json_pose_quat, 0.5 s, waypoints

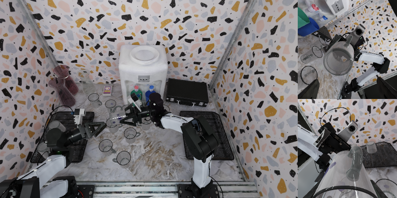R 298 74 231, -24 97 -4, 91 21 -37, 71. L 245 159 237, 45 -88 10, -43 -12 89, 97. Camera -127 -31 872, 65 -3 -76, -1 -100 4
{"right": {"position": [0.298, 0.074, 0.231], "rotation": [0.617, -0.542, -0.473, -0.318], "gripper": 0.071}, "left": {"position": [0.245, 0.159, 0.237], "rotation": [0.664, 0.670, 0.007, 0.333], "gripper": 0.097}}

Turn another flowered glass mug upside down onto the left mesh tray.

{"right": {"position": [0.294, 0.074, 0.255], "rotation": [0.614, -0.507, -0.496, -0.346], "gripper": 0.054}, "left": {"position": [0.252, 0.160, 0.246], "rotation": [0.659, 0.662, 0.005, 0.357], "gripper": 0.098}}
